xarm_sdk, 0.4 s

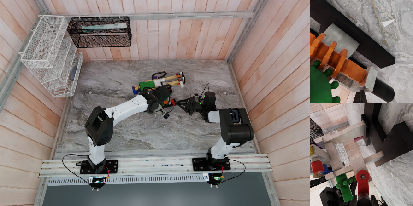R 336 -153 95, 41 87 -26, -39 -9 -91, 16. L 330 13 109, 50 6 -86, -67 66 -34, 0. Camera -148 -5 966, 49 0 -87, -2 -100 -1
right.set_servo_cartesian([336.3, -152.9, 94.9, -106.0, 18.0, -30.3])
right.set_gripper_position(144)
left.set_servo_cartesian([329.6, 12.7, 109.5, -158.4, 21.6, -126.2])
left.set_gripper_position(0)

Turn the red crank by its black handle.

right.set_servo_cartesian([354.0, -150.2, 129.9, -102.1, 12.1, -29.7])
right.set_gripper_position(110)
left.set_servo_cartesian([325.1, 16.5, 92.7, -161.7, 20.8, -127.9])
